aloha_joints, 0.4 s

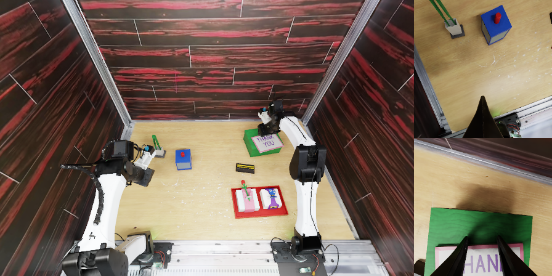R joints 3 135 125 -53 -5 -11, 564 -257 95, 43 11 -90, 27 -96 1, 50. L joints 6 65 65 -68 11 25, 245 301 191, 38 -15 -91, -36 -93 1, 0. Camera -123 50 883, 64 1 -77, 0 -100 -1
[0.106, 1.135, 1.126, -1.181, 0.198, 0.444, 0.00, 0.054, 2.362, 2.179, -0.930, -0.084, -0.199, 0.53]

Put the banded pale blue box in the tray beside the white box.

[0.106, 1.135, 1.126, -1.181, 0.198, 0.444, 0.00, 0.050, 2.322, 2.097, -0.974, -0.083, -0.210, 0.53]
